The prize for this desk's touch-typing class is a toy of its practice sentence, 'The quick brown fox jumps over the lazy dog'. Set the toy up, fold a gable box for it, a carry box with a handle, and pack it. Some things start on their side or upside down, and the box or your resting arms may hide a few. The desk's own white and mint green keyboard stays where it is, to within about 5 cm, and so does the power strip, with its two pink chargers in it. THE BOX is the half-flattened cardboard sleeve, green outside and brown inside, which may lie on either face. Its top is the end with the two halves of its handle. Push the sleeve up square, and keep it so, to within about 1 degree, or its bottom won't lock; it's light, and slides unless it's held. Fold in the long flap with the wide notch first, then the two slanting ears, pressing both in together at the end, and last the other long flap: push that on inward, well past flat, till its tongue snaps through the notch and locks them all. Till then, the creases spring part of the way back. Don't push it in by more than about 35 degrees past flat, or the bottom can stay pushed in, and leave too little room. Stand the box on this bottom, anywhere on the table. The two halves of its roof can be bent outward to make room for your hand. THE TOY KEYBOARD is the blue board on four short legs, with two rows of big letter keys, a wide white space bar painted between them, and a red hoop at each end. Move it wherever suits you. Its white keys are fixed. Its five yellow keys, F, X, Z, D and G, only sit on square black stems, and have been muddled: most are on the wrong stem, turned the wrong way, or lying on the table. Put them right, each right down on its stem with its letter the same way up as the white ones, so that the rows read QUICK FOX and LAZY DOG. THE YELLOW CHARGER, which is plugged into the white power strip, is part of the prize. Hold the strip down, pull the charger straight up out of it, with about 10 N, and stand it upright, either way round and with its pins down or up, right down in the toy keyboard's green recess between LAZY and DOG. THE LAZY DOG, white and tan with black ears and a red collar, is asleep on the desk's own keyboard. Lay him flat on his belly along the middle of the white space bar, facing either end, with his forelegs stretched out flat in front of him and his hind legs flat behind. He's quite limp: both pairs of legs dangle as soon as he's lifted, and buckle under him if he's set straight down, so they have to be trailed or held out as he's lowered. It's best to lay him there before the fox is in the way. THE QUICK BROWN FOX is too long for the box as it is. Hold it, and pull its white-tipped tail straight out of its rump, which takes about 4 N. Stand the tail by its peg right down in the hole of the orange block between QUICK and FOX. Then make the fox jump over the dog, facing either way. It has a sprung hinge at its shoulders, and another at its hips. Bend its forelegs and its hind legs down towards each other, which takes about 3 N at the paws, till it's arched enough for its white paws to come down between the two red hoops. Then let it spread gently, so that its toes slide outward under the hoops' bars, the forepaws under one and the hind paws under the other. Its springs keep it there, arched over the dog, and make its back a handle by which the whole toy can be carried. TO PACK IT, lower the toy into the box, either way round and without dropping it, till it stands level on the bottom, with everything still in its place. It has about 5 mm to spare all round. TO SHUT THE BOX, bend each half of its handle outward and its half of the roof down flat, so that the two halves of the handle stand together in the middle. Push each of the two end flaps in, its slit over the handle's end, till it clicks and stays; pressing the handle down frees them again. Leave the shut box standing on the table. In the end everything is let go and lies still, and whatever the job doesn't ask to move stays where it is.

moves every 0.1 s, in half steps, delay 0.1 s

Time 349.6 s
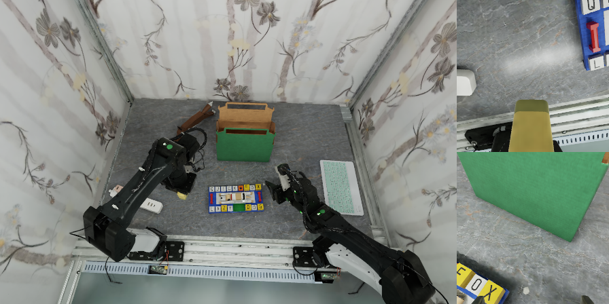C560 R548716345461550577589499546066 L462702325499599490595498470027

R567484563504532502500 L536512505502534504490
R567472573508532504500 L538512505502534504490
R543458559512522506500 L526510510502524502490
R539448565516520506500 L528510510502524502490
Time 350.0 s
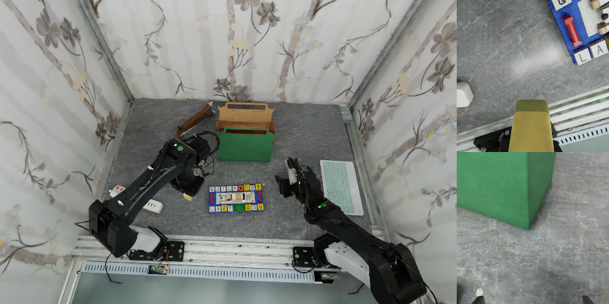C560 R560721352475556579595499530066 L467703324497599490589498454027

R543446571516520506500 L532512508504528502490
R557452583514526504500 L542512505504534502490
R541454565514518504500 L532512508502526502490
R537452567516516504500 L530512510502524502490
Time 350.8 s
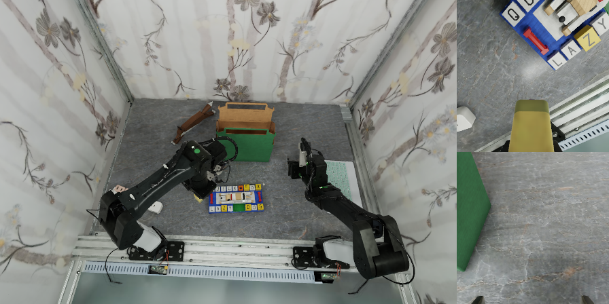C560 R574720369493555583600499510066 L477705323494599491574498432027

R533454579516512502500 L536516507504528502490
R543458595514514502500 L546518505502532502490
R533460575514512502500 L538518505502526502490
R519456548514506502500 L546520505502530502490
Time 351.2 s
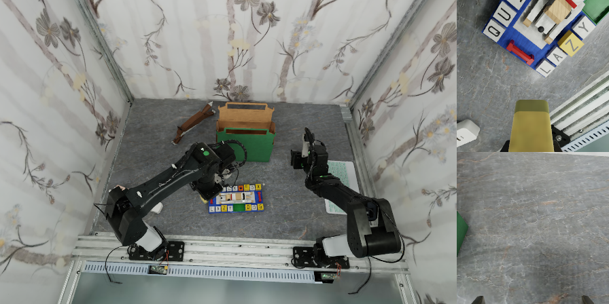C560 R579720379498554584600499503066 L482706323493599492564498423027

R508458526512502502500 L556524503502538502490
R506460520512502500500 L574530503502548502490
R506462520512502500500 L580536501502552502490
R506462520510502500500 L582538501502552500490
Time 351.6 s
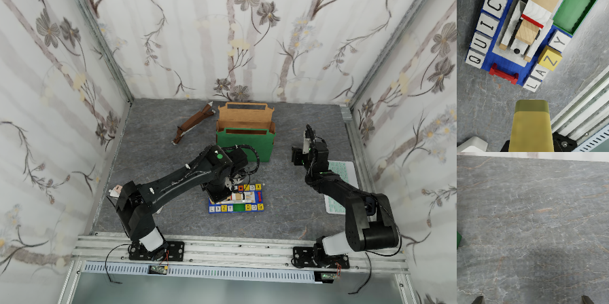C560 R580719381499553585600499502066 L491708322491599492548498412027

R506464518510502502500 L582540501504554500490
R506464518510502502500 L580542503504550500490
R506464518510502502500 L572544503502544500490
R506464518510502500500 L560542503502536500490
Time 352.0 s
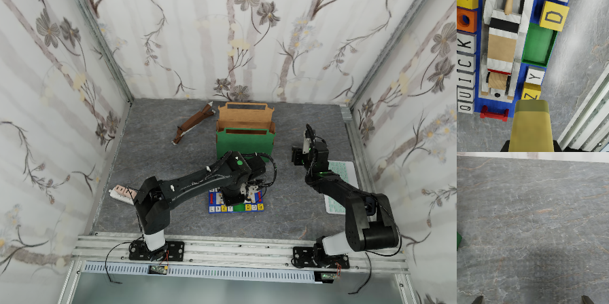C560 R580719382499553585600499502066 L503713321490599495524497403027

R506464518510502500500 L542532505502526500490
R506468516510502500500 L530532504504520500490
R506474512508502500500 L522534504504514500490
R506474512508502500500 L518538504502510502490
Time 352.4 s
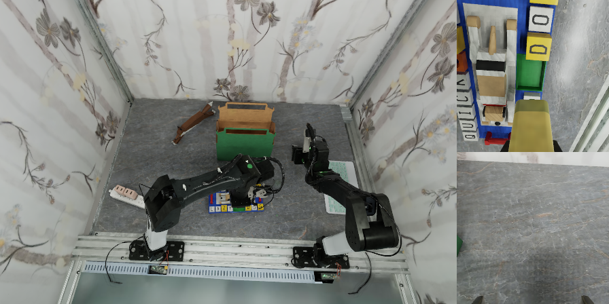C560 R580718382499552585600499502066 L508717321490599496511498401027

R506474512508502500500 L514542502502508504490
R506474512508502500500 L508544500500508506490
R506476512508502500500 L506544498500506506490
R506476510506502500500 L504544496500506506490
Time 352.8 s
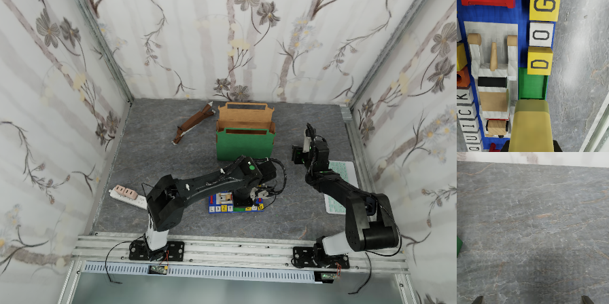C560 R580717383499552586600499502066 L511719321491600498508498400027

R504482508 L504544496500506506490
R502486504 L502540496500506506490
R502490502 L500534496500504506490
R502490502 L498530496500504506490
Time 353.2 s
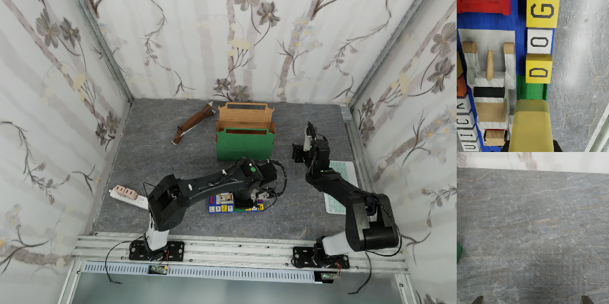C560 R580716384499550586600499502066 L512721321492600498507499400027

R504492502 L498528496500504506490
R504492502 L498528496498502506490
R502490502 L496528496498502506490
R502490502 L496526494498502506490
R502490502 L496528496498502506490
R502492502 L496528496498502508490
R502490502 L496526496498502508490
R502492500 L496526496500502508490
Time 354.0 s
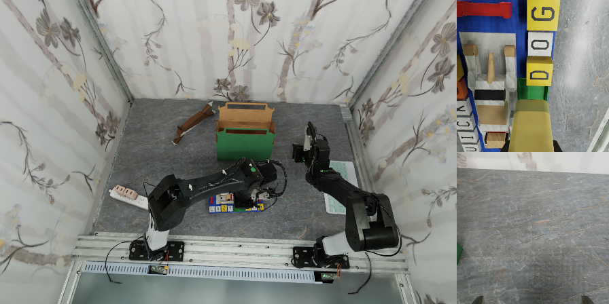C560 R580716384499550587600499502066 L512722322492600498506499400027

R502494500 L496524496500502506490
R502494500 L496524496500502506490
R502494500 L496524494498502506490
R504494500 L496524494498502506490
R502494500 L496524494500502506490
R502494500 L496524496500502506490
R502494500 L496524496500502506490
R502494500 L496524494498502506490
R502494500 L496524494498502506490
R502496500 L496524494498502506490
R504496498 L496524496500502506490
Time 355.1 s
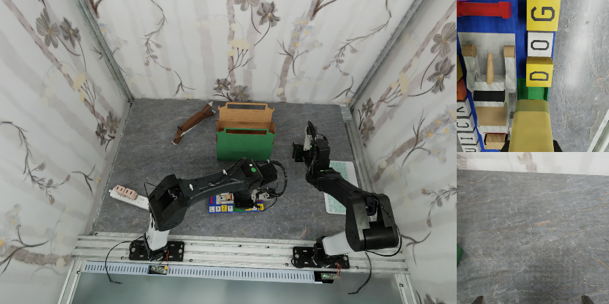C560 R580715384499550587600499502066 L512722322492600498506499400027

R502498498 L496524496500502506490
L496522496500502506490
L498520496
L498518496
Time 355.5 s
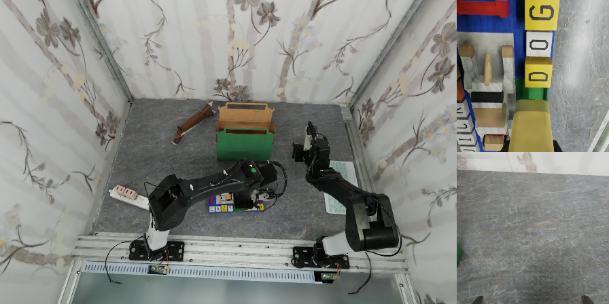C560 R581715384499550587600499502066 L512723321491600498506499400027

L496526496
L496532496
L496536496
L500536496
L502536496500504504490
L502538496
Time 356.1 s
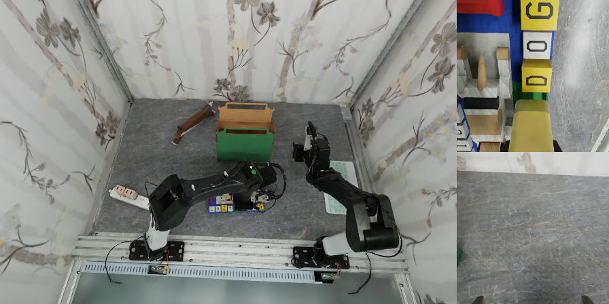C560 R581715384499549587600499501066 L511725321490600498506498400027

L500534496
L498526498
L498520498
L498518498
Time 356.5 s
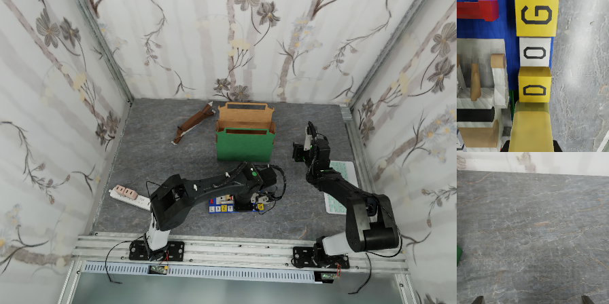C560 R581715384499550587600499501066 L512728321490600498505498400027

L496518498
L496518496
L496518496
L496518496
L496518496
L496518496
L496516498
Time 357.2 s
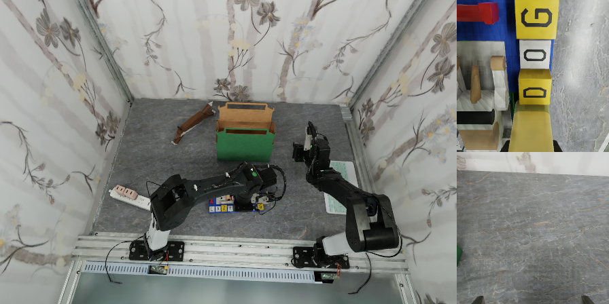C560 R581715384499550587600499501066 L512728321490599498504499400027

L498510500
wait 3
L500500504500500498490
L500500508502498496490
L500500506
L498500506
L498500504
L496500504
L496500504
L496500504
L496500504
L496498504
L498498506
L498498510
L498498508
L500498508
L500498508
L500498508
L500498508
L500498508
L500498508
L500498506
L498498508
L498498510
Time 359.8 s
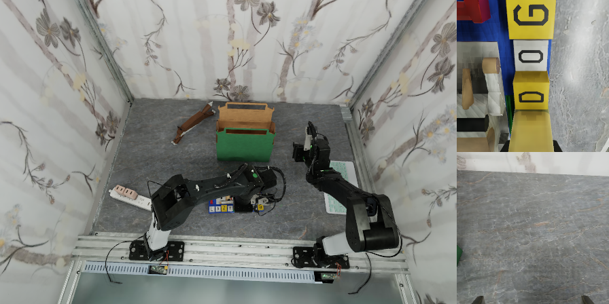C560 R581715384499550587600499501066 L512730320489599498504498400027

L500498510
L500498510
L498498510
L498498510
L500498510
L500498510
L500498510
L500498510
L500498510
L500498510
L500498508
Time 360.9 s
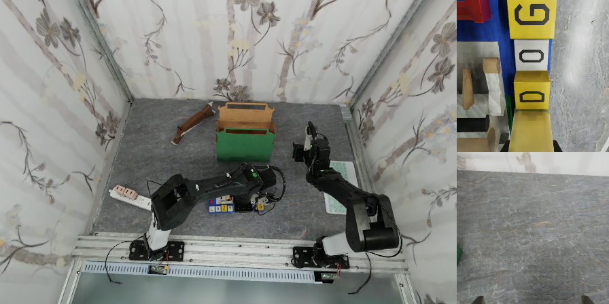C560 R581715384499550587600499501066 L511730320490599497504497400027

L500496508
L500498506
L500498506
L500498506
L500496504
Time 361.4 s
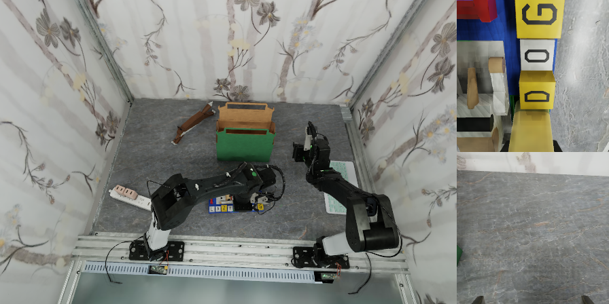C560 R581715384499550587600499501066 L512730321490599498504498400027

hold
L500504498
L500508496
L500512494500500502490
L498518492
L498524492498500504490
L500526490
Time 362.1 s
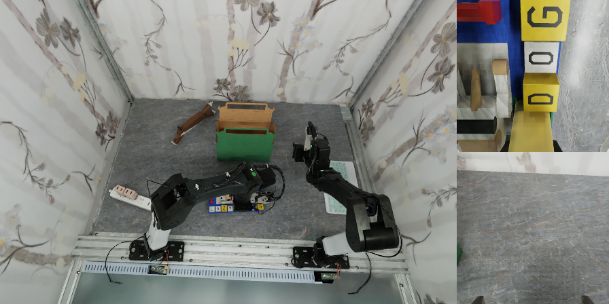C560 R581715384499550587600499501066 L512731322490600498504499400027

L504516492
L500516492
L500516492
L500516492
L500516490
L500516490
L500516492
L500516492
L500512492498500504514
L500508492498500504508
L500508492498500504507
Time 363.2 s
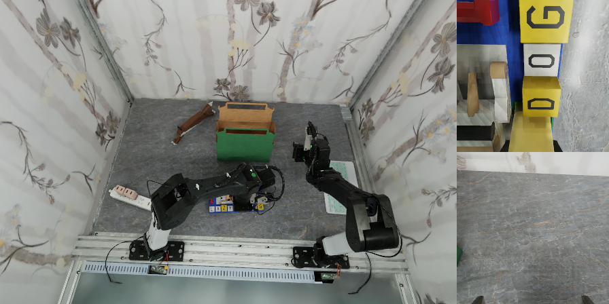C560 R581715384499550587600499501066 L512732322491600499504499400032

L498504490
L498472488
L498444488
L500418488
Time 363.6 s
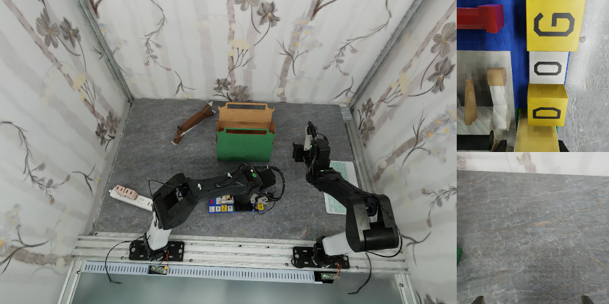C560 R581715384499550587600499501066 L512732322490599499504500400035

L500400488
L494422484
L486450480494500506500
L454472489494494502509
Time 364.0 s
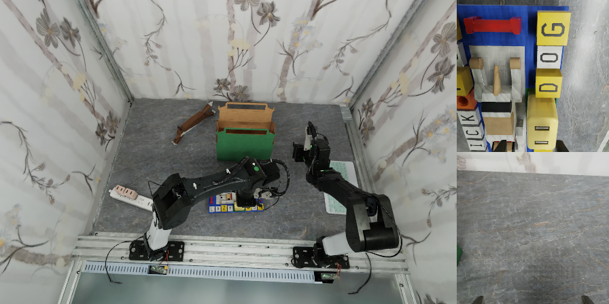C560 R581715384499550587600499501066 L514722324491600500504500400035

L432480503494486496509
L416480513494482492506
L420476527496478484500
L435478533498478480500
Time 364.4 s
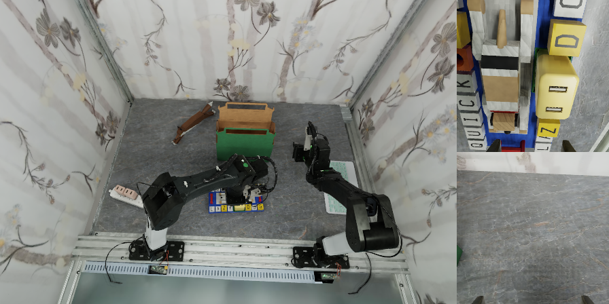C560 R581715384499550587600499501066 L502723326488599497513499401043

L442484529498480478500
L444488531498478478500
L447488533498478478500
L451486535500478476500
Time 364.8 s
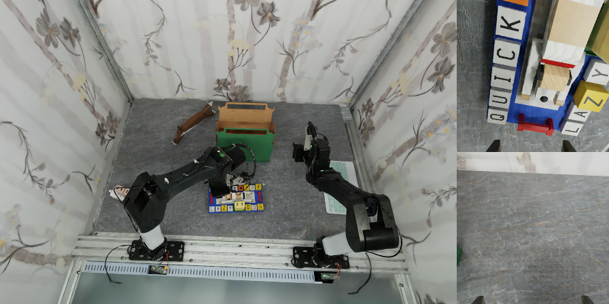C560 R581715384499550587600499501066 L489723334494600497527498404044

L453486539500478476500
L453486541502478476500
L457486541502478476500
L459488545504480478500
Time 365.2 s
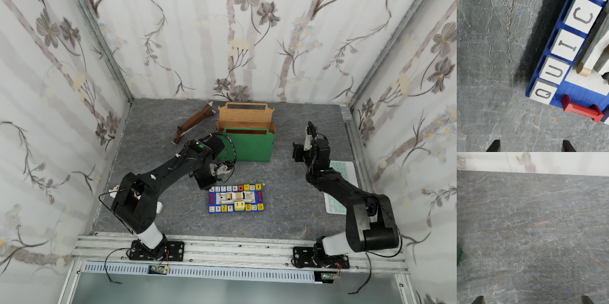C560 R581715384499550587600499501066 L477724342501600497542497409044

L461486547506480478500
L463486549506482478500
L463488553508482478500
L465490557508484478500
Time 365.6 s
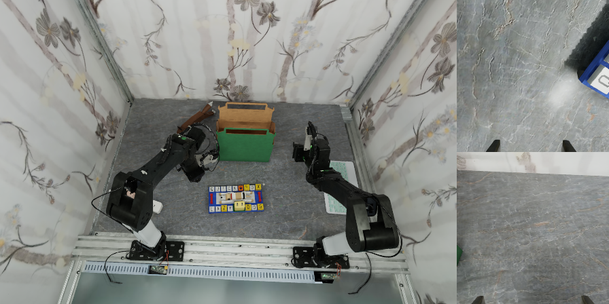C560 R581715384499550587600499501066 L467725351507600500555496417044

L469492556508486478500
L471496562508488478500
L475496570510490480500
L479490578512492480500
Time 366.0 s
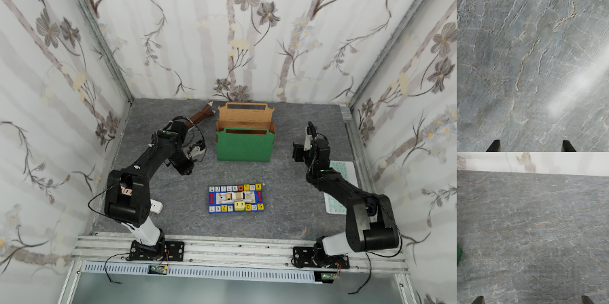C560 R581715384499550587600499501066 L457726360512599504565495424044

L481486584514492480500
L481484586516494480500
L481486584516496480500
L483486586516498482500
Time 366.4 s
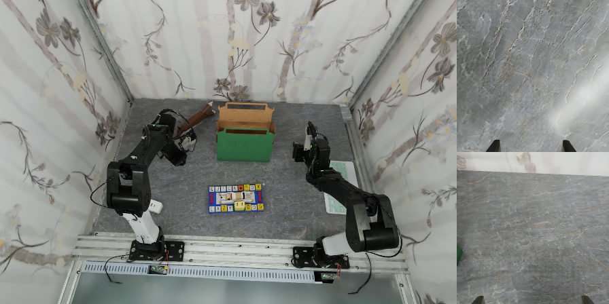C560 R581715384499550587600499501066 L449728371516598510570496429044

L485486590516498482500
L487486590516500482500
L489486590516502484500
L493486584516504484500
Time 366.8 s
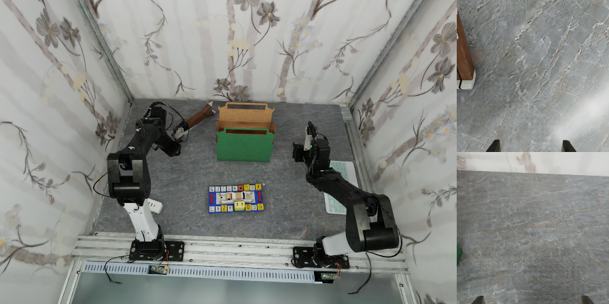C560 R581715384499550587600499501066 L443729384519597516573497432044

L499484576514504484500
L505484566512504486500
L511482544510504486500
L517488536508506488500
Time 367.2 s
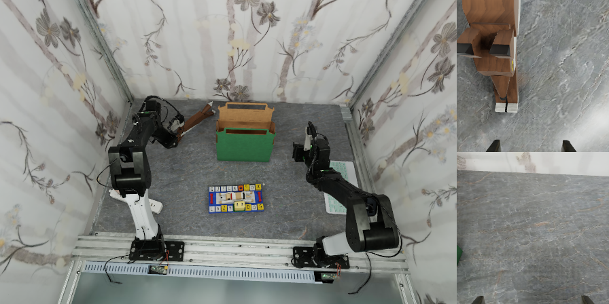C560 R581715384499550587600499501066 L439730395521595521573499432044

L518494530508506488500
L519498534508506488500
L518498532506504488500
L516492532508504488500
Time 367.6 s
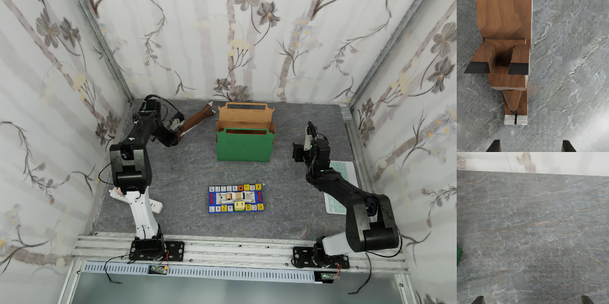C560 R581715384499550587600499501066 L439732398522595522573499432044

L516488532508504490500
L516488530508504490500
L516490530508504490500
L518490524508504490500
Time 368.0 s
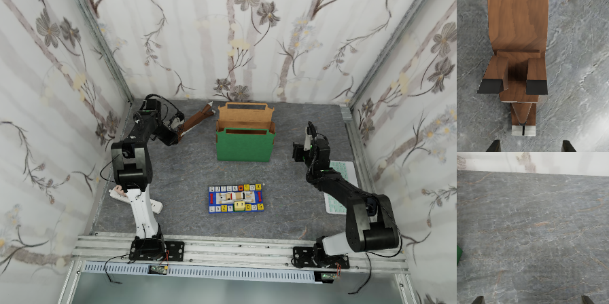C560 R581715384499550587600499501066 L438734400523595523573499432044

L518488520506504490500
L518484518506504490500
L518484516506504490500
L518484514506504490500
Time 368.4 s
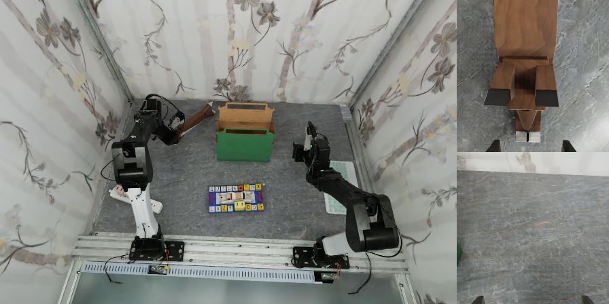C560 R581715384499550587600499501066 L438734401523594524573500432044

L518482514506504490500
L518482512504504490500
L518484512504504488500
L518484512504504488500
L518484512504504490500
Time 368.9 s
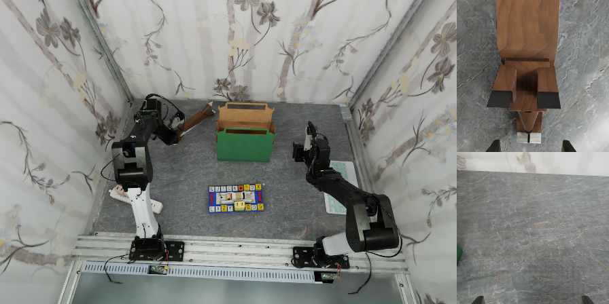C560 R581715384499550587600499501066 L438734402523594524573500431044

L518484512504504490500
L518484512504504490500
L518484512504504490500
L518484512504504490500
L518484512504504490500
L516486508504504492500
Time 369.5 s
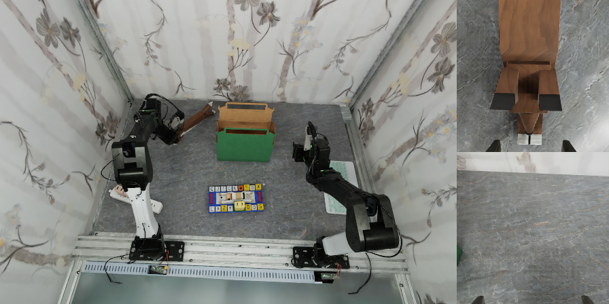C560 R581715384499550587600499501066 L439734403524594525573500431044

L512492502502502494500
L508496498
L506498498
L506498498
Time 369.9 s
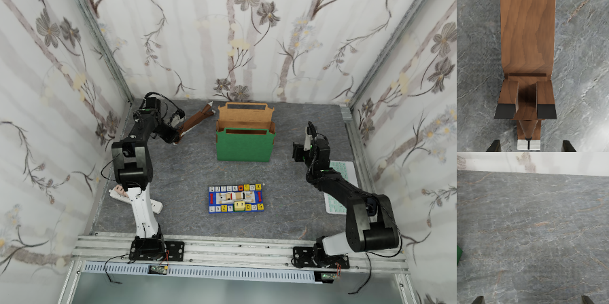C560 R581715384499550587600499501066 L440732403527593526572499431044

L506498498
L506498498
L504498498
L504498498
L504498498
L504498498
L506516502
L508530506
L508532506
L508542504
L506542500
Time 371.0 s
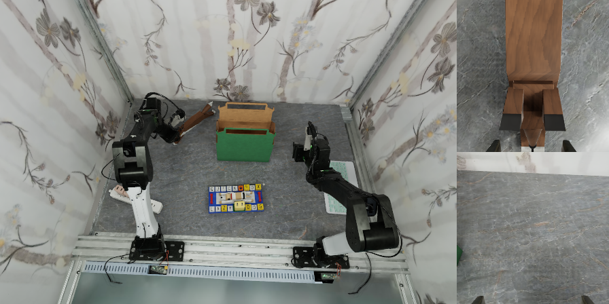C560 R581715384499550587600499501066 L440734405527592527572499431044

L508540500
L508532500
L510530500
L510530500
